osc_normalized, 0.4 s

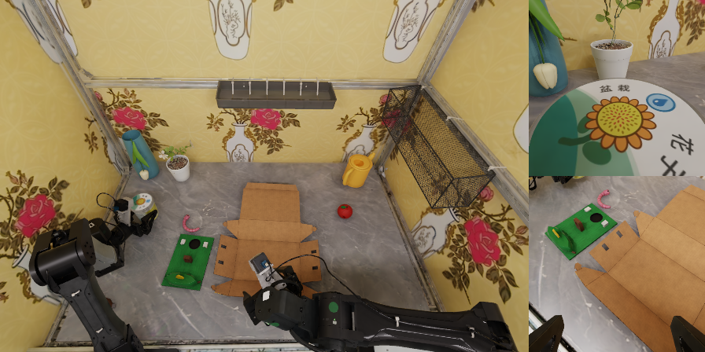R 146 -22 195, 61 46 -64, 60 -80 0, 88. L 458 403 64, 91 -39 -15, -39 -92 0, 73. Camera -68 -16 845, 66 -2 -75, -2 -100 1

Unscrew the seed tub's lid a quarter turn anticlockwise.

[0.000, 0.000, 0.000, 0.000, 0.000, 0.000, -1.00, 0.002, -0.011, 0.004, 0.005, -0.007, -0.012, 0.27]
